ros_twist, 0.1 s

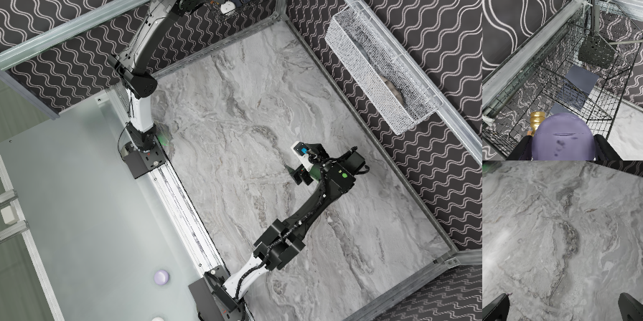R 414 -46 173, -13 81 -57, 96 25 14, 89. L 439 466 428, 71 46 -54, 54 -84 -1, 49. Camera 84 -261 1238, 15 26 -95, 87 -50 0

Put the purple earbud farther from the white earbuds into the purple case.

right_twist: {linear: {x: 0.000, y: 0.000, z: 0.000}, angular: {x: 0.00, y: 0.00, z: 0.00}}
right_gripper: {position: 0.090}
left_twist: {linear: {x: 0.012, y: 0.014, z: -0.018}, angular: {x: 0.00, y: 0.00, z: 0.00}}
left_gripper: {position: 0.006}
